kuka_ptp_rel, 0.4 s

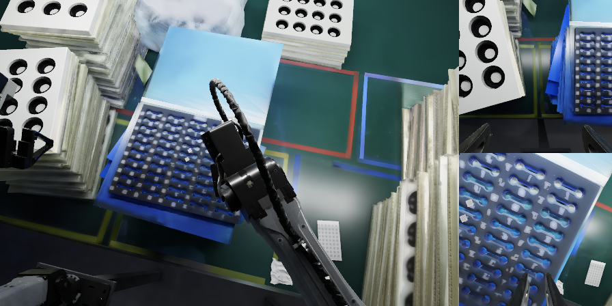R joints 42 107 102 -63 7 17, 336 -34 334, 36 15 -92, 40 -92 1, 20. L joints 13 77 99 -84 7 12, 275 354 455, 47 -2 -88, -1 -100 2, 93. Camera 152 -64 943, 35 8 -93, 22 -97 0

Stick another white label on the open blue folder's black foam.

R: PTP_REL {A1 -9.61, A2 -10.58, A3 -11.61, A4 -1.03, A5 4.39, A6 9.45}
R: GRIP(20.0)
